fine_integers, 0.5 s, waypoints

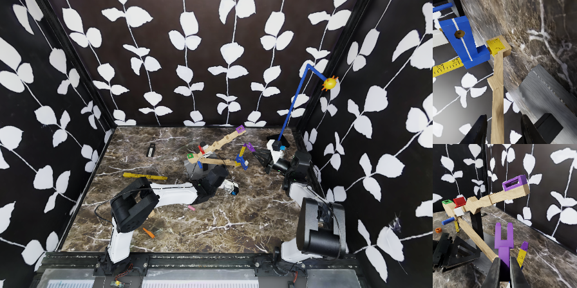R 383 -225 227, 59 81 -4, 81 -59 2, 11. L 381 -79 96, 83 -28 -48, -28 54 -80, 37. Camera -118 -48 892, 64 -1 -77, 0 -100 1
38317,-22548,22743,-16938,-8760,-16398,1129,38120,-7936,9641,-8684,20203,-8738,3746

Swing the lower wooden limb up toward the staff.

37341,-21340,23385,-15627,-9921,-16467,0,38341,-7802,10091,-8434,19487,-8665,3804
